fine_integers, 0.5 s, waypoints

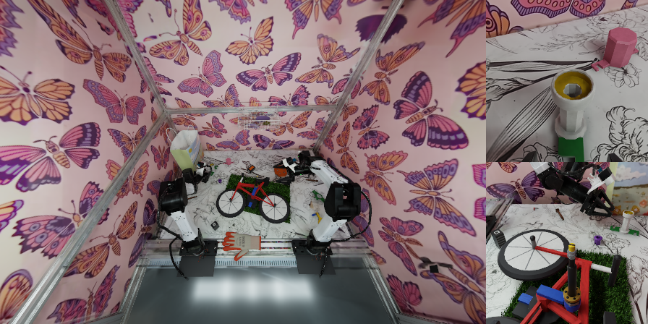R 333 -134 234, -1 97 -24, 100 1 1, 93. L 472 326 73, 85 -37 -39, -40 -92 1, 44. Camera -116 49 883, 64 1 -77, 0 -100 -2
33260,-13367,23402,-13731,-13927,-10867,9320,47234,32574,7334,23891,-4869,15869,4401

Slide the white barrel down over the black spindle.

33259,-13366,23405,-13713,-13925,-10883,9320,52605,30049,3612,23864,-4978,15927,4452
